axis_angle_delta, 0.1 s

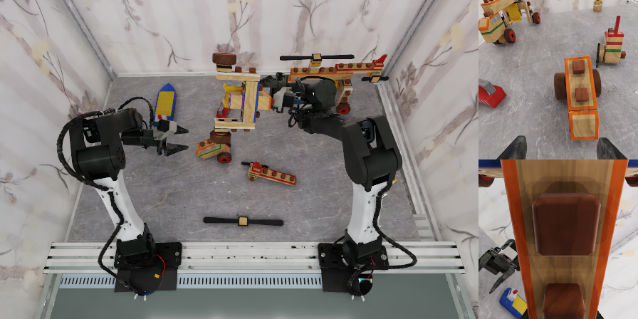R 383 -5 307, -9 98 18, 59 -9 80, 31. L 367 217 88, 12 -95 -29, -99 -8 -14, 57. Camera -127 9 879, 47 2 -88, 1 -100 -2

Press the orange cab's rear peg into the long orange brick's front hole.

right position: 0.0 0.0 0.0; gripper: 0.0
left position: -1.8 -1.3 -0.9; rotation: -0.29 0.96 -0.02 8.9; gripper: 5.7
